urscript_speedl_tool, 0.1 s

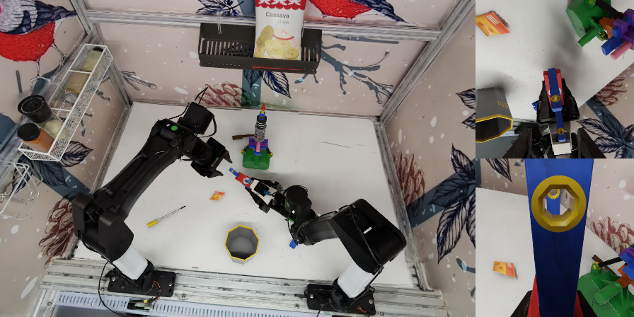R 58 817 402, -75 19 63, 55 -34 76, 32. L -31 704 406, 55 83 7, 58 -45 68, 40. Camera 935, 1 85 53, 100 -1 0

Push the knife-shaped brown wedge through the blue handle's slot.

speedl(in_tool([0.000, 0.000, 0.000, 0.00, 0.00, 0.00]), a=5) # right
rq_move(255) # right
speedl(in_tool([0.096, -0.011, 0.009, -0.24, 0.14, 0.67]), a=5) # left
rq_move(159) # left
